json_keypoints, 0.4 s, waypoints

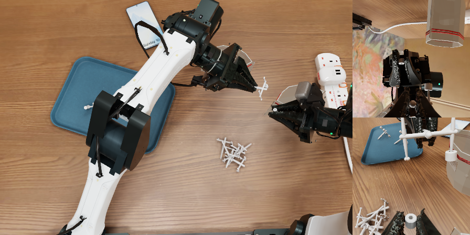R 295 -205 143, 36 84 -41, 89 -44 -13, 8. L 346 -141 183, -39 -83 -41, 91 -41 -3, 4. Camera 30 40 900, 32 -1 -95, -3 -100 0
{"right": {"points": [251.3, -306.1, 191.9, 282.3, -199.3, 144.8, 307.0, -211.6, 141.3]}, "left": {"points": [393.3, -42.2, 232.1, 357.3, -146.2, 182.8, 335.5, -136.3, 183.5]}}

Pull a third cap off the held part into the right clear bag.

{"right": {"points": [292.1, -364.2, 205.0, 326.3, -266.6, 143.3, 344.4, -275.2, 143.0]}, "left": {"points": [393.1, -42.2, 232.2, 355.5, -145.4, 182.9, 337.3, -137.1, 183.5]}}
